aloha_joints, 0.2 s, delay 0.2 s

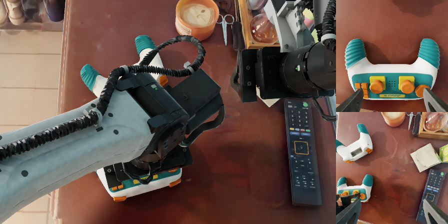R joints 2 76 73 -62 -11 -3, 302 -191 203, 40 20 -89, 15 -98 -15, 89. L joints -52 101 73 -58 -8 -67, 220 -13 71, 13 4 -99, 26 -97 0, 84. Camera 3 0 703, 44 -8 -89, -4 -100 7
[-0.904, 1.766, 1.266, -1.019, -0.131, -1.163, 0.90, 0.027, 1.323, 1.270, -1.089, -0.189, -0.047, 0.95]

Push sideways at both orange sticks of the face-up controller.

[-0.894, 1.770, 1.251, -0.998, -0.127, -1.152, 0.89, 0.027, 1.323, 1.270, -1.089, -0.189, -0.047, 0.95]
